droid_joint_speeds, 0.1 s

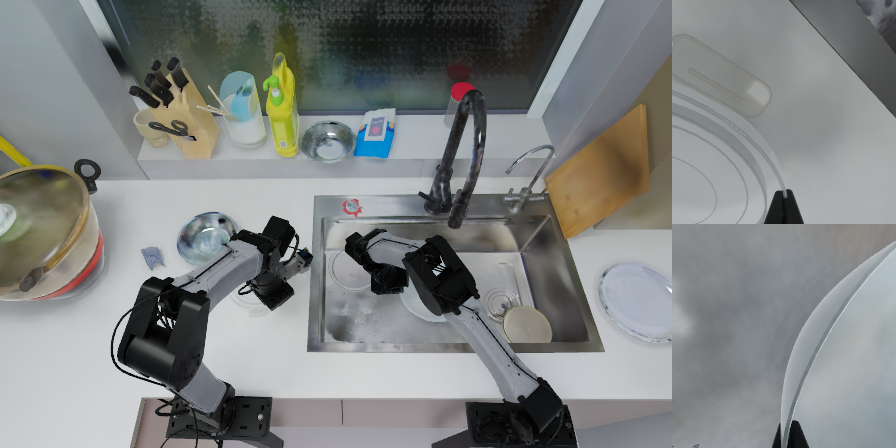R joints 39 161 115 -63 21 42, 357 -102 69, -2 -46 -89, 0 -89 46, 3. L joints -20 93 56 -52 0 26, 250 218 256, 0 0 -100, -73 -68 0, 2. Camera -104 49 1167, 52 3 -85, 3 -100 -2

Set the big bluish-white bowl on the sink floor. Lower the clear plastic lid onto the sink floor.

[0.00, 0.00, -0.02, 0.02, 0.02, 0.01, 1.00, 0.00, 0.00, 0.00, 0.00, 0.00, 0.00, 1.00]
